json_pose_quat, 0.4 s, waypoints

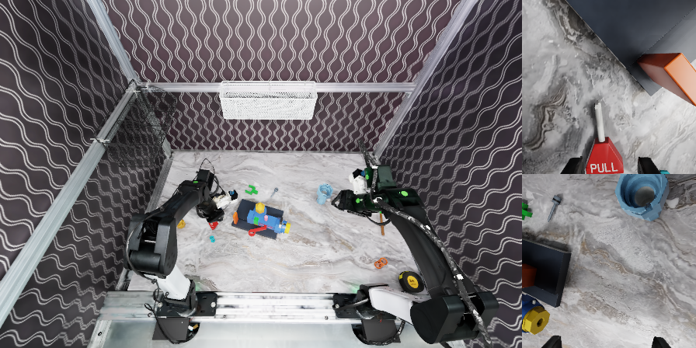R 284 -230 220, 42 32 -85, -6 -92 -38, 54. L 315 230 75, 12 -20 -97, -85 -53 0, 35. Camera -104 45 890, 62 1 -79, 1 -100 0
{"right": {"position": [0.284, -0.230, 0.220], "rotation": [0.183, -0.959, 0.070, -0.204], "gripper": 0.054}, "left": {"position": [0.315, 0.230, 0.075], "rotation": [0.060, 0.868, -0.482, 0.104], "gripper": 0.035}}

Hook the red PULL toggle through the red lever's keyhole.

{"right": {"rotation": [0.183, -0.959, 0.069, -0.203], "gripper": 0.056}, "left": {"position": [0.319, 0.238, 0.064], "rotation": [0.050, 0.877, -0.469, 0.095], "gripper": 0.036}}
